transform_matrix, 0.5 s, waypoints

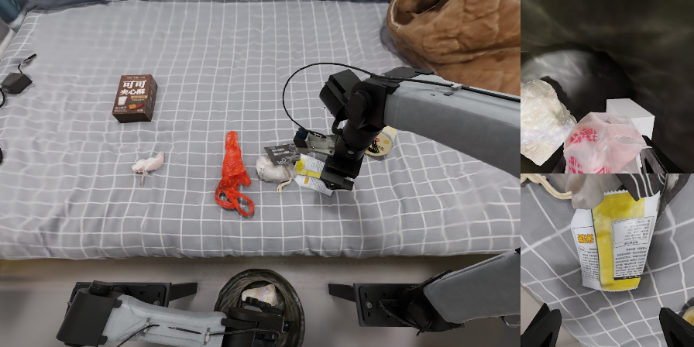R 288 -180 622, -2 -2 -100, 92 -39 -1, 92. L -103 5 103, -28 -13 -95, -94 25 24, 59. Camera 57 -3 1113, 41 1 -91, 0 -100 -1
right matrix: 0.395 0.919 -0.021 0.288 0.919 -0.395 -0.017 -0.180 -0.024 -0.013 -1.000 0.622; gripper: 0.092
left matrix: -0.209 -0.938 -0.277 -0.103 -0.958 0.253 -0.134 0.005 0.196 0.237 -0.951 0.103; gripper: 0.059

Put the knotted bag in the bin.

right matrix: 0.389 0.921 -0.014 0.288 0.921 -0.389 -0.013 -0.179 -0.017 -0.007 -1.000 0.622
left matrix: -0.215 -0.941 -0.261 -0.100 -0.960 0.252 -0.119 0.016 0.178 0.225 -0.958 0.079; gripper: 0.054
